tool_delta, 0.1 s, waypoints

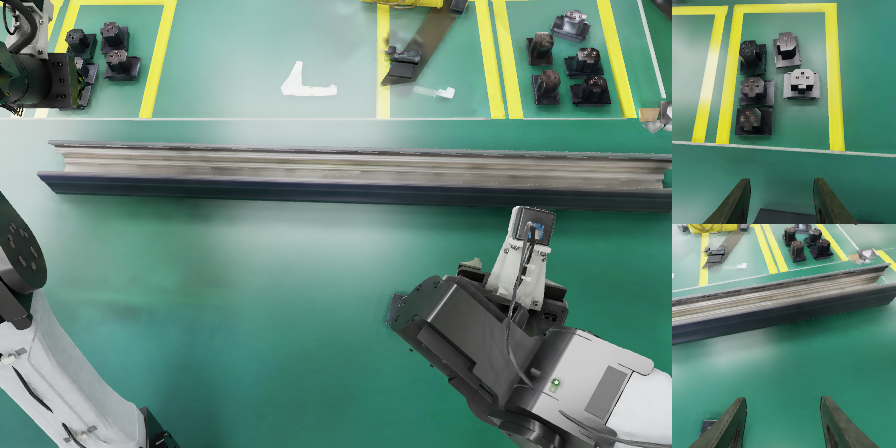R 144 572 218, 22 60 77, 96 1 -28, 54. L -413 583 518, -5 78 62, 100 6 0, 45. Camera 699, -5 89 44, 100 6 0

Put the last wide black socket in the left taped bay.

R540525500512482488499 L500500500499501500501
